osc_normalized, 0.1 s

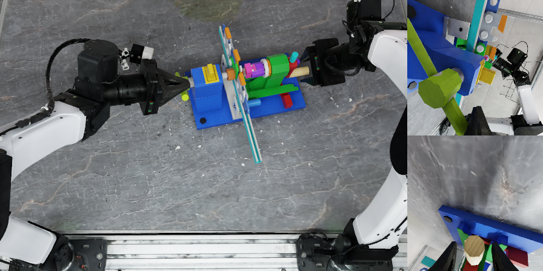R 426 -250 57, 24 41 -88, -92 -19 -34, 42. L 340 39 151, 27 -90 -34, 31 -25 92, 0. Camera 3 6 815, 32 -1 -95, -1 -100 1

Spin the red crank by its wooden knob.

[0.000, 0.000, 0.000, 0.000, 0.000, 0.000, 0.22, 0.000, 0.000, 0.000, 0.000, 0.000, 0.000, 1.00]
